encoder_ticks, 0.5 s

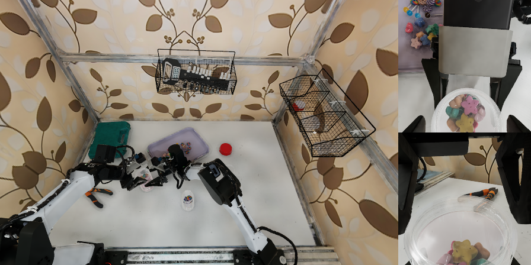R joints 40 144 92 34 -73 -17, 308 175 76, -43 90 -8, 90 43 -1, 65. L joints -6 79 51 -35 33 47, 305 182 126, 33 -58 -75, -88 -48 -1, 74. Camera -61 -50 850, 64 -3 -77, -1 -100 2
2506,3690,3090,2440,1212,1852,65,1978,2948,2632,1652,2422,2578,74

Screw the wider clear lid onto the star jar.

2510,3689,3086,2440,1218,1859,48,1980,2956,2633,1643,2428,2581,98
